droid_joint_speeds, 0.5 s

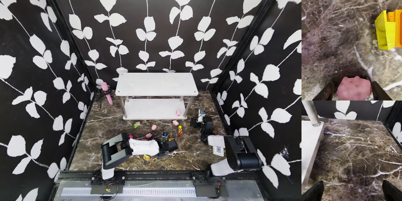R joints 2 88 23 37 7 -2, 384 -312 79, 88 -10 -47, -7 -99 8, 92. L joints -71 107 62 -33 -16 -50, 166 -22 18, 32 -11 -94, -31 -95 0, 59. Camera -110 60 906, 63 -1 -78, 0 -100 1

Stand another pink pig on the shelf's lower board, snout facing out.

[-0.02, -0.81, 0.05, -1.30, -0.59, -0.41, 0.10, -0.04, -0.15, 0.07, -0.33, -0.01, -0.06, 0.12]
